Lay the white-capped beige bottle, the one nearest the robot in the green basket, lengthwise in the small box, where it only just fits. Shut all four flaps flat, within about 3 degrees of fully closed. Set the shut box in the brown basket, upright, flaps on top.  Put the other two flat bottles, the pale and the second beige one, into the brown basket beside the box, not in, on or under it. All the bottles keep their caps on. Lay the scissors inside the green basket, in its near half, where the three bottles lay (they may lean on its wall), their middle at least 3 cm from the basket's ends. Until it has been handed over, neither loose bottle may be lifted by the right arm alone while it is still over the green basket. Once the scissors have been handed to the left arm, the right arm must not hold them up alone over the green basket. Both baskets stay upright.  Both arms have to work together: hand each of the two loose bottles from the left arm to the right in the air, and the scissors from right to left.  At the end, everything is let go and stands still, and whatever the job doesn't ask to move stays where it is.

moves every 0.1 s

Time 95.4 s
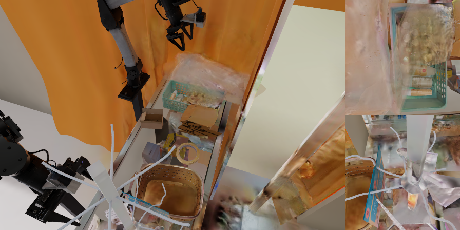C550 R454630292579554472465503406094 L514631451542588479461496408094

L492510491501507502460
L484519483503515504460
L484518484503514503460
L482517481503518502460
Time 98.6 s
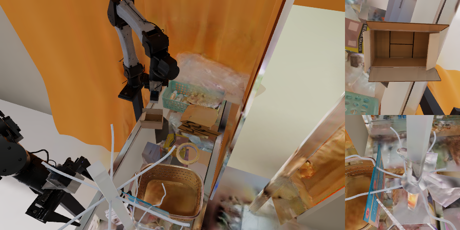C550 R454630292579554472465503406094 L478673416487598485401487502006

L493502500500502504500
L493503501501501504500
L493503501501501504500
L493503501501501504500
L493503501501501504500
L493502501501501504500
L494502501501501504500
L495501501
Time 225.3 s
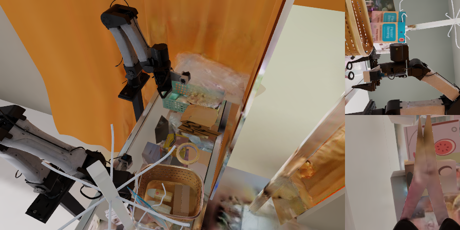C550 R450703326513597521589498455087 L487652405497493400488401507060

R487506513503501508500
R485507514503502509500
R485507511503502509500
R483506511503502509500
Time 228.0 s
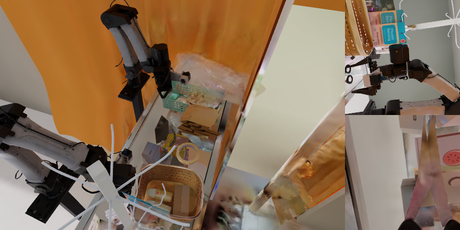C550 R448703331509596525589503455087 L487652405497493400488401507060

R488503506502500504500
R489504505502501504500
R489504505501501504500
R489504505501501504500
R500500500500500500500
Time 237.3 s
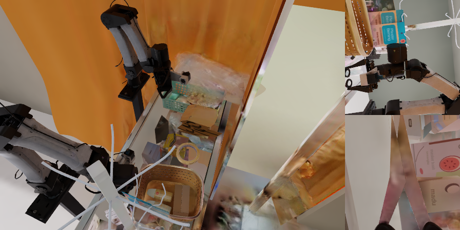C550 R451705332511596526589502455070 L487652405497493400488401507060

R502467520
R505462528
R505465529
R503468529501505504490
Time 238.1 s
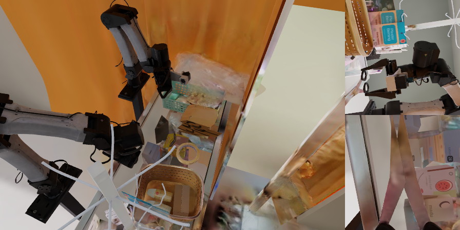C550 R456684349512595528589503454070 L487652405497493400488401507060

R500477525510518521490
R497479525512519522490
R494481523513519523490
R493481523513519523490
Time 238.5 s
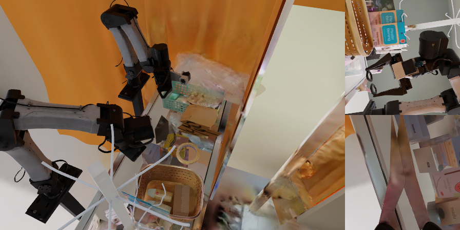C550 R459677356500594535576523439070 L487652405497493400488401507060

R495481523514519522490
R496480523515519522490
R498480523517519521490
R499480524518520519490
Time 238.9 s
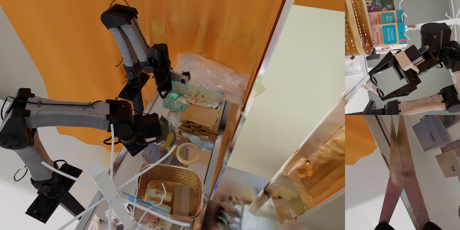C550 R460671363491588547560542432070 L487652405497493400488401507060

R501480523519520517490
R503480523520520515490
R506480523522520512490
R509480523523520510490
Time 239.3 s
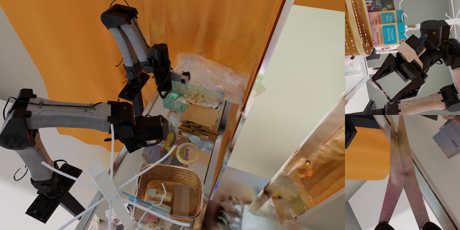C550 R461667368491578561539560430070 L487652405497493400488401507060

R509483521522519507490 L514498495
R508483519521517505490 L528495489
R508480518520515501490 L539492484
R508480514516510499490 L529493489
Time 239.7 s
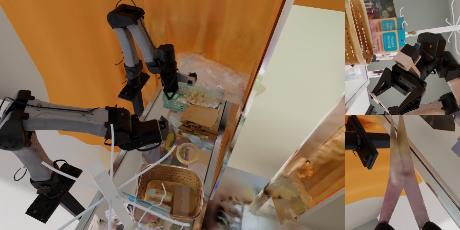C550 R463666372497568573523572434070 L495651401497493400488401507060

R510480514517512498490 L514497495
R512480515520514497490 L503501500
R511481516523517496490 L502502500
R515477517524518494490 L502502500
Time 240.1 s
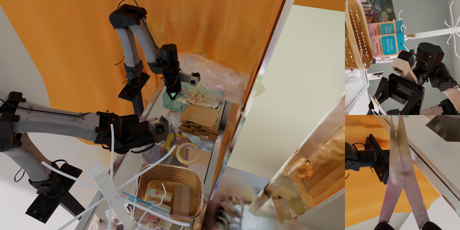C550 R464665375508558581513580442070 L497650401497493400487401507060

R519474517525518491490 L502502500
R522472517525518489490 L502502500
R523470517525517488490 L502502500
R522468518525517487490 L502501501
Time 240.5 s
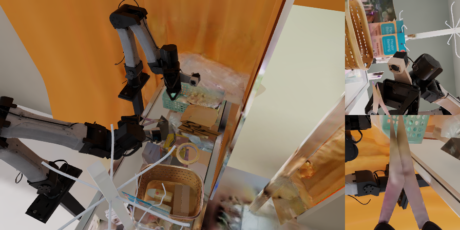C550 R467665379527542587503590456070 L497651401497493400488401507060

R523464518525517485490
R523463515525519484490
R523460513524519483490
R522461510522518484490
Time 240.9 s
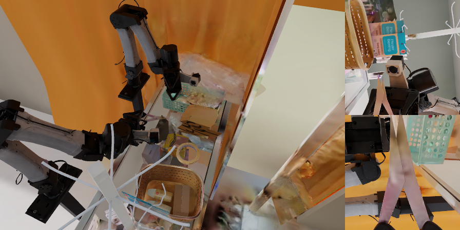C550 R470663383543524587502596473070 L497651401497493400488401507060

R520464508519516485490
R517466505518515486490
R515469504517515487490
R513471504517515488490
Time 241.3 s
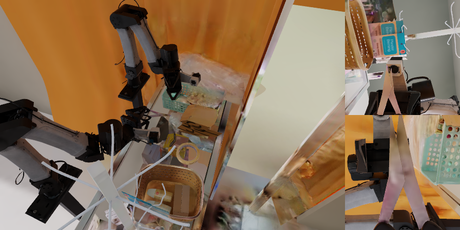C550 R474660386553511584505599484070 L497650401496493400488401507060

R510473502514512489490
R507474499511509489490
R505475497508506490490
R503480497506504491490
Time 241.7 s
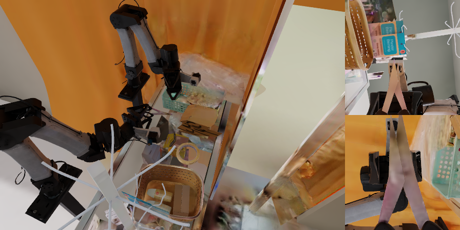C550 R477657387561502579508599491070 L497650401496493400488401507060

R501484499504503493490
R500487499503502494490
R499488500503502495490
R499488500503501495490
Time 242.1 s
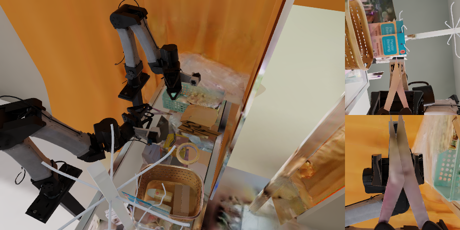C550 R477656386562501579509599492070 L497650401497493400488401507060

R499488500503501495490
R498488500503501494490
R498488500503501494490
R498488500503501494490
R498488500503501495490
R498488500503501495490
R499488500503501495490
R499488500503501495490
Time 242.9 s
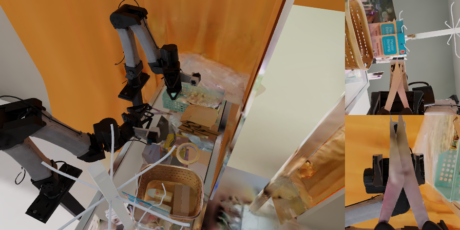C550 R477656386562501578509599492070 L497650401497493400488401507060

R499489500503501495490
R499489500502501495490
R499490500502500495490
R499490500502500496490
R499490501502500496490
R498490501502500496490
R498490501502500496490
R499490500502500496490
R499490501502500496490
R499490501502500495490
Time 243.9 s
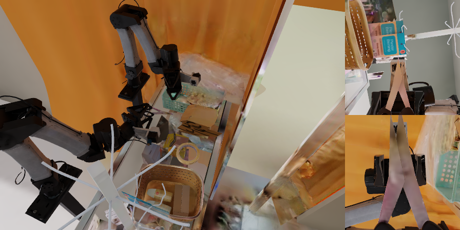C550 R477656386562500578509599493070 L497650401497493400488401507060

R499490501502500495490 L494499486499501497522
R499490500502500496490 L489498472499501495522
R499490500502500496490 L489498471498501495512
R499490501502500496490 L490498469498500494500
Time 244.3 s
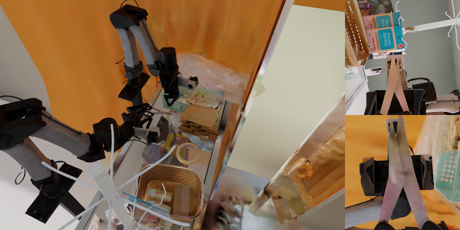C550 R477655386562500578509599493070 L493650394491492401485402509081

R498490501502500496490 L495500470499498495500
R499490500502500496490 L496498473498497494500
R499490500502500496490 L495499475499497495500
R499490501502500495490 L499501479500496497500
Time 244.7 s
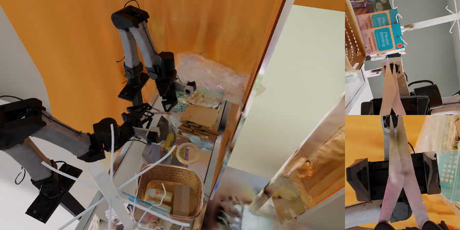C550 R477655386562500578509599493070 L490649386490491401480403511081

R499490501502500496490 L500501481500496498500
R499490500502500496490 L500502484500497498500
R499490500502500496490 L500503487
R499490501502500496490 L500503489
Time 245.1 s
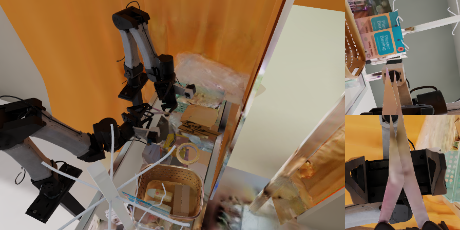C550 R477655386562500578509599493070 L490649381491491401479403511081

R498491501502500496490 L499502489
R499490500502500496490 L498502489
R499490500502500496490 L498503489
R499490500502500496490 L499502489
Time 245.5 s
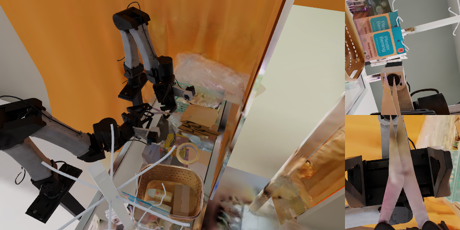C550 R477655386562500578509599493070 L489649378492491401478403511081

R499490501502500496490 L500502492
R499490501502500496490 L500502495
R499491500502500496490 L500503497
R499491500502500496490 L499503498
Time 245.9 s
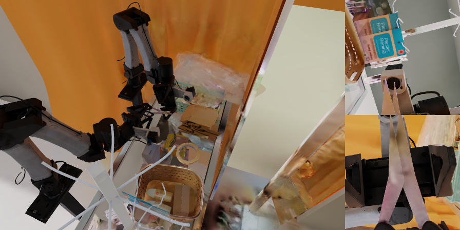C550 R477655386562500578510599493070 L489649377493491401478403511081

R499491501502500496490 L499502498
R498491501502500496490 L499502498
R499492500502500496490 L498503498
R499492500502500496490 L498502498
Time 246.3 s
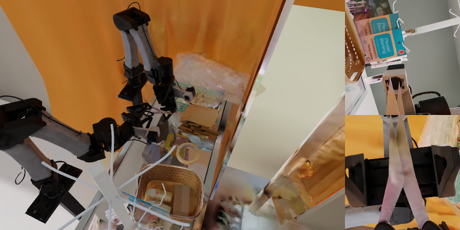C550 R477655386562499578511599493070 L490649377493491401478403510081

R499493501502500497490 L498502498
R499494501501500497490 L498502498
R499494500 L498502498
R499494501 L498502498
R499495501 L499502498
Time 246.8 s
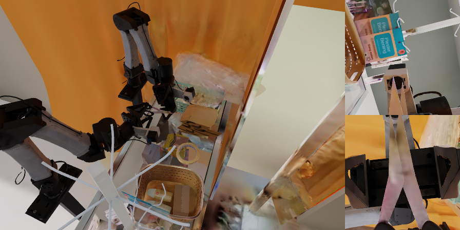C550 R477654386562498578511599493070 L489650377493491401478403510081

R499494500501500497490
R499495500
R499495500
R499495501
R499494501501500497490
R499495501
R499495500
R499495500
R499495501
R499495501
R499495500
R499495500
